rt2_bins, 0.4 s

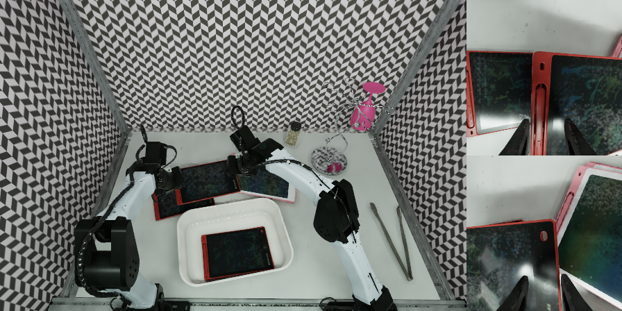R 438 81 111, 33 39 -86, 20 -92 -34, 33. L 380 273 113, 43 -17 -89, 27 -91 30, 34. Camera -120 75 882, 63 0 -77, 1 -100 0

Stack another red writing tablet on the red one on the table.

0 120 153 105 130 124 128 163 119 152 105 132 126 134 163
